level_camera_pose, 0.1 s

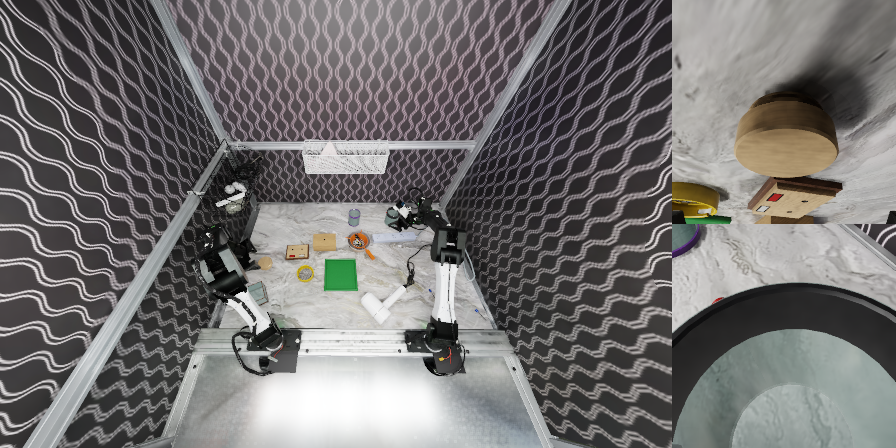R 316 855 713, -68 58 44, 56 3 83, 93. L -373 802 442, 38 91 17, -41 0 91, 92. Camera 887, -1 78 63, 100 1 0
R579714428432558544556503583093 L407701361538591517459500591092

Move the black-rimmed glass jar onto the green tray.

R577712431432557546556500583093 L407701360538591517459500591093
